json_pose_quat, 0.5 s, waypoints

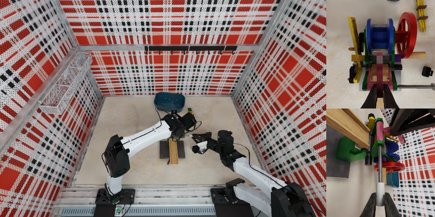R 275 -129 157, 60 71 -37, 51 2 86, 12. L 287 -7 187, 48 2 -88, 2 -100 -1, 8. Camera -125 52 895, 64 0 -77, -1 -100 0
{"right": {"position": [0.275, -0.129, 0.157], "rotation": [0.088, 0.427, 0.708, 0.556], "gripper": 0.012}, "left": {"position": [0.287, -0.007, 0.187], "rotation": [0.010, -0.969, -0.009, -0.248], "gripper": 0.008}}

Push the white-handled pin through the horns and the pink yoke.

{"right": {"position": [0.277, -0.123, 0.156], "rotation": [0.088, 0.427, 0.703, 0.562], "gripper": 0.000}, "left": {"position": [0.286, -0.007, 0.187], "rotation": [0.009, -0.969, -0.009, -0.249], "gripper": 0.000}}
